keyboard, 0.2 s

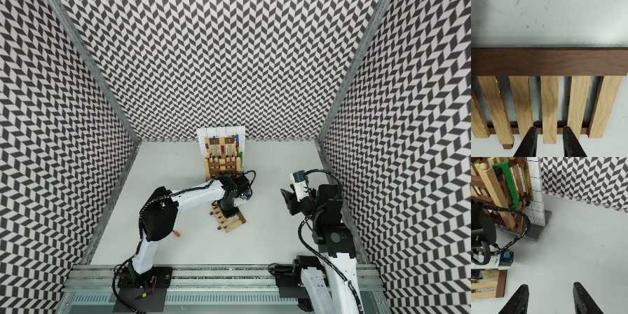R 184 619 353, -37 44 82, 91 -1 41, 38. L -44 842 357, -3 100 -1, 51 1 -86, 22. Camera 887, -1 77 63, 100 1 0

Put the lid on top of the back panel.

-
